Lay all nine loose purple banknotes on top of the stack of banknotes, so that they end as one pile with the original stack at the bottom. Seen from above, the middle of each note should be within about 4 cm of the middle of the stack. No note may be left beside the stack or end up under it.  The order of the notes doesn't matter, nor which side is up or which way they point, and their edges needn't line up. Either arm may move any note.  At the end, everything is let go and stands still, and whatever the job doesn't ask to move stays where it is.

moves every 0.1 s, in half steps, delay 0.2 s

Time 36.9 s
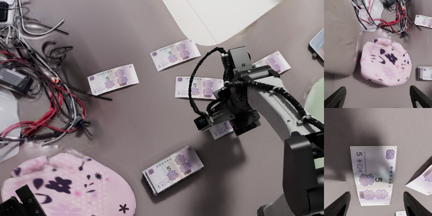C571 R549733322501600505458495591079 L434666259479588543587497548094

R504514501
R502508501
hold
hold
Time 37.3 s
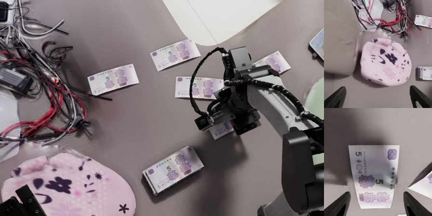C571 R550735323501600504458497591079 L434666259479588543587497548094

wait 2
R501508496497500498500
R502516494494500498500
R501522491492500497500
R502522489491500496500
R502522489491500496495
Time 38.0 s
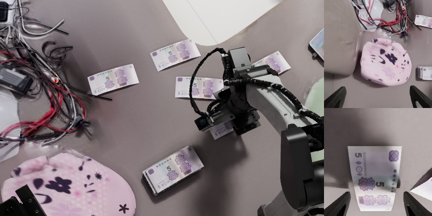C571 R550737322502600501458500591079 L434666259479588543587497548094

R502522489491500496495
R503524488489500498492
R505530482486500496492
R506528480484500494492
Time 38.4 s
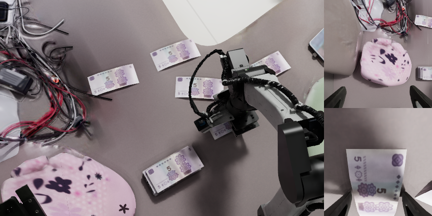C571 R550739322501600500458501591073 L434666259479588543587497548094

R508526477484500494492
R504482483492500494492
R502436489497500493492
R485412476499498494492
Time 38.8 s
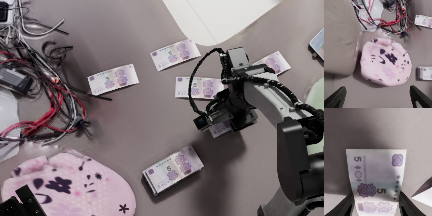C571 R550739323501600500458500591062 L434666259479588543587497548094

R468390464504498498495
R435390435506498499495
R409400410504498501506
R394426393503500499500
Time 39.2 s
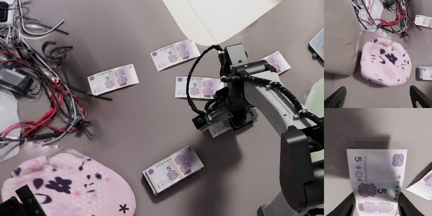C571 R545729320500600502455499589061 L434666259479588543587497548094

R391446386500504500500
R397474383497510498500
R405498383492512494500
R420516396491514492500
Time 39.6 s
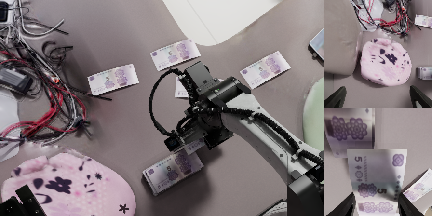C571 R524721305498600505447495585061 L434666259479588543587497548094

R432524411492516490500
R454532436494516491500
R467532456497516493500
R480520479503514499500
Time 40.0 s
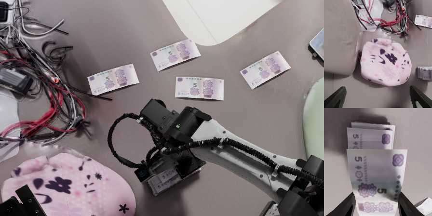C571 R511725290502600500447501585061 L434666259479588543587497548094

R486512493503510502500
R489504498503508502500
R491500499503504502500
R492498497
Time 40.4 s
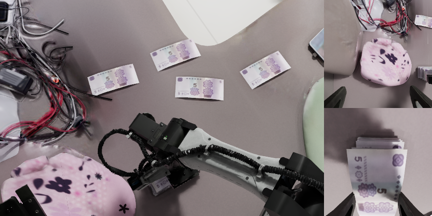C571 R510728288502600499450502587061 L434666259479588543587497548094

R493498496
R495498497
R496498495
hold
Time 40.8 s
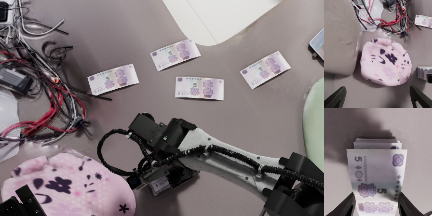C571 R509728288502600500451501587061 L434666259479588543587497548094

hold
hold
hold
hold
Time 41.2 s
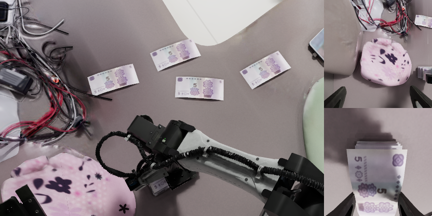C571 R509728287502600500452501588061 L434666259479588543587497548094

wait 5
R501500503503500499519
R499500502500500500519
R500470507504502505512
R500438514506504509500
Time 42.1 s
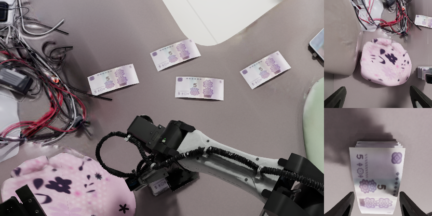C571 R509728287502600500452501588079 L434666259479588543587497548094

R514438548505514503500
R528448577499522497500
R550474620497534493500
R567496641492540490500
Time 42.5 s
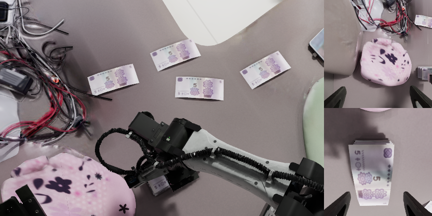C571 R508721293497600504457495590079 L434666259479588543587497548094

R572516651492540490500
R570522655493540493500
R564528649495538497500
R561534646496536499500
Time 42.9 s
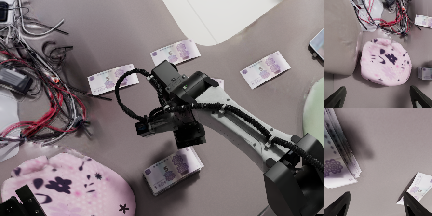C571 R518722317500600504482496598079 L434666259479588543587497548094

R553542629496532499500
R545548617497528501500
R529552579497518501500
R518554553497512501500
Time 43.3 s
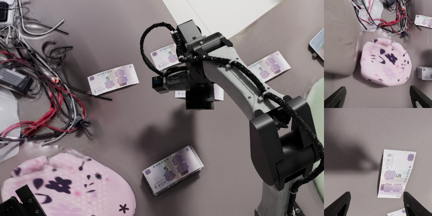C571 R527728339501600503502497600079 L434666259479588543587497548094

R508540532500506500500
R502528526
R504516522
R505514518
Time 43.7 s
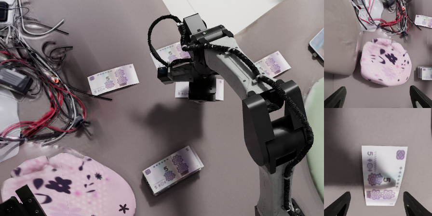C571 R529733343502600502505498600079 L434666259479588543587497548094

R507514514
R508514513
R508514513
R507512512
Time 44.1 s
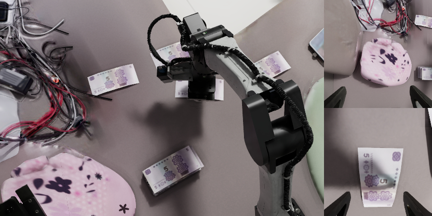C571 R529734344501600503506497600079 L434666259479588543587497548094

R505506511
R501500510
R498496506
R499498504
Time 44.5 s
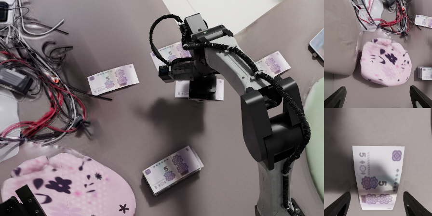C571 R530736345502600502507498600079 L434666259479588543587497548094

hold
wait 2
R499508497496500499500
R501516496
R503522492492500497500
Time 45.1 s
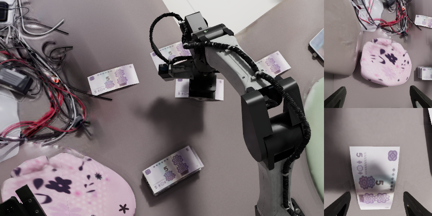C571 R529735346502600503507497600079 L434666259479588543587497548094

R503524488492500497500
R503526488492500497500
R503524488492500497500
R504526486492500497495
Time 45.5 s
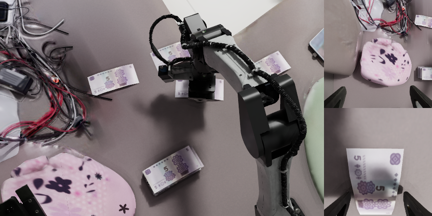C571 R530739345503600500507500600079 L434666259479588543587497548094

R504530486489500498495
R507536483488500497492
R507542478486500496492
R507542476486500496492
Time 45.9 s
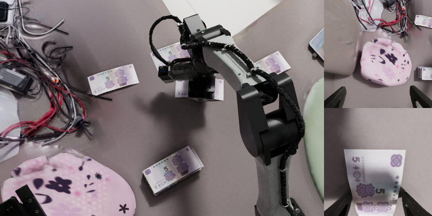C571 R530739346503600500507500600073 L434666259479588543587497548094

R507540476486500496492
R502482482492500502492
R498426489498498506492
R489400462499492504492
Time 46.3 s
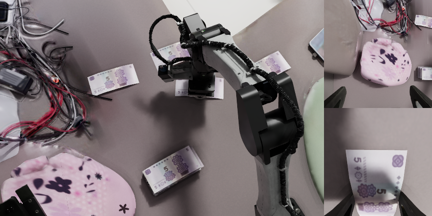C571 R530739346503600500508500600062 L434666259479588543587497548094

R481384432499484504495
R465388376499470504495
R450402334499458502506
R440436299496446499500
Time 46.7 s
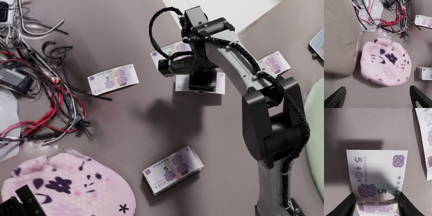C571 R528727344501600505506495600061 L434666259479588543587497548094

R440460299494444498500
R450482308494446498500
R455492319494448498500
R461504339496454499500
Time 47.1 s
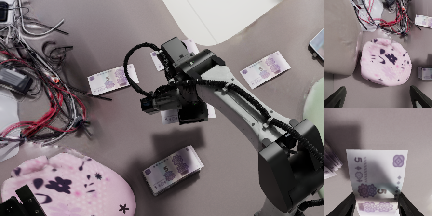C571 R516719316500600505478495597061 L434666259479588543587497548094

R466512360497462501500
R478526396497474501500
R485534425497484501500
R493530457497492501500
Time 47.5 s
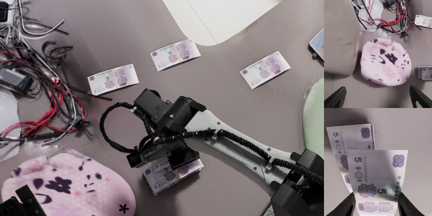C571 R510721293501600502455499589061 L434666259479588543587497548094

R499526473497496501500
R503518481
R506516480
R507512478497496498500
